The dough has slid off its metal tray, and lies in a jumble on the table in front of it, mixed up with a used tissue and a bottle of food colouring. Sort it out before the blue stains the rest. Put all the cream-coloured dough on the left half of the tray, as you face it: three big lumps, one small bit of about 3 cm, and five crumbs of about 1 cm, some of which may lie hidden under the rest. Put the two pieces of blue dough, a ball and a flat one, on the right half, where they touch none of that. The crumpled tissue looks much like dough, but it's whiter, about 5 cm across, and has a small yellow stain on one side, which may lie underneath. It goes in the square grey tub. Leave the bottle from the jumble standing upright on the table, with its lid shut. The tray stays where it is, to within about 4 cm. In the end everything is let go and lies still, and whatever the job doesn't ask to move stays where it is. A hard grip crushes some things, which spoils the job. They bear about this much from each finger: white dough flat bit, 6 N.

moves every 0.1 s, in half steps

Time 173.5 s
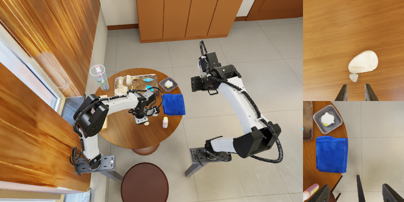C558 R553665373496588548600501507070 L475720349498600499532499405023

L506526508
L508522509
L510518509
L509514511
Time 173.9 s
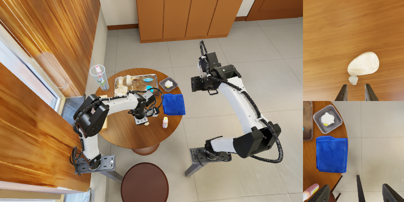C558 R553665373496588548600501507070 L475721349499600499532500405023

L510514509
L508514509
L508514509
L506514506
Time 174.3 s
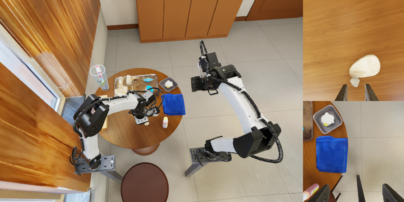C558 R553665373496588548600501507070 L476721350500600501532501405023

L503514503
L500514500
L496512499
L497506497
